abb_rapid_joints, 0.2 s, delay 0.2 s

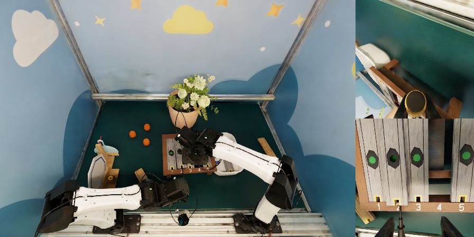R joints 54 99 89 -67 7 52, 234 -21 162, 24 9 -97, 4 -100 -8, 60. L joints -75 70 38 -21 -12 94, 115 14 101, 37 -52 -77, -13 79 -60, 19. Camera -125 58 890, 64 -1 -77, 0 -100 2
T_ROB_R: MoveAbsJ [54.3,99.4,89.5,-67.1,7.5,51.6], vmax, fine, tool0;
T_ROB_R: g_MoveTo 60.4;
T_ROB_L: MoveAbsJ [-75.1,70.0,38.3,-20.7,-12.3,94.0], vmax, fine, tool0;
T_ROB_L: g_MoveTo 18.6;

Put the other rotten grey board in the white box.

T_ROB_R: MoveAbsJ [54.7,115.4,109.8,-77.8,6.0,50.0], vmax, fine, tool0;
T_ROB_R: g_MoveTo 61.4;
T_ROB_L: MoveAbsJ [-75.6,69.9,38.9,-22.9,-13.8,93.3], vmax, fine, tool0;
T_ROB_L: g_MoveTo 0.2;
